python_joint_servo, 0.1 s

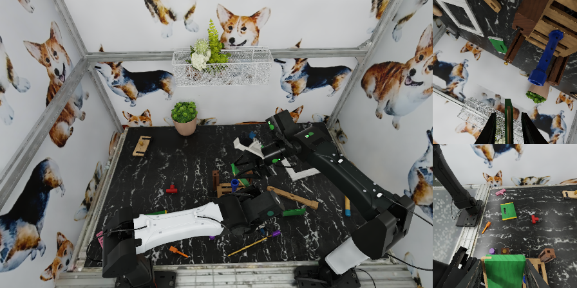R joints 28 91 93 -58 -56 -42, 250 -8 314, -12 87 -48, 99 7 -13, 47. L joints -73 93 79 -39 -47 100, 228 -45 230, 81 -18 -56, -12 88 -47, 29. Camera -130 61 891, 64 -1 -76, -3 -100 -1
right.servo_j([0.497, 1.581, 1.626, -1.019, -0.971, -0.739])
right.gripper.move(0.047)
left.servo_j([-1.279, 1.629, 1.372, -0.685, -0.821, 1.749])
left.gripper.move(0.029)

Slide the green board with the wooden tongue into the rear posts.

right.gripper.move(0.000)
left.gripper.move(0.024)
